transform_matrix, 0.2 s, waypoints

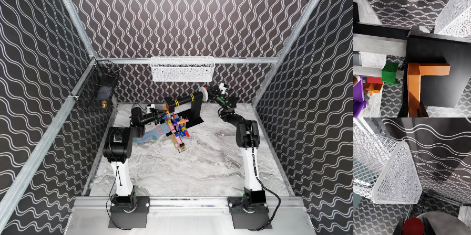R 645 -142 259, 61 71 35, 34 16 -93, 19. L 481 136 202, 45 -89 0, 12 6 99, 10. Camera -125 62 900, 63 0 -78, 0 -100 0
right matrix: 0.717 0.337 0.610 0.645 -0.682 0.161 0.714 -0.142 0.142 -0.928 0.345 0.259; gripper: 0.019
left matrix: 0.887 0.119 0.446 0.481 0.443 0.059 -0.895 0.136 -0.133 0.991 -0.001 0.202; gripper: 0.010

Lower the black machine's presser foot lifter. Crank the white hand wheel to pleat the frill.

right matrix: 0.720 0.340 0.605 0.644 -0.678 0.160 0.717 -0.141 0.147 -0.927 0.346 0.260; gripper: 0.011
left matrix: 0.888 -0.105 0.447 0.481 0.445 -0.047 -0.894 0.136 0.115 0.993 0.005 0.196; gripper: 0.000
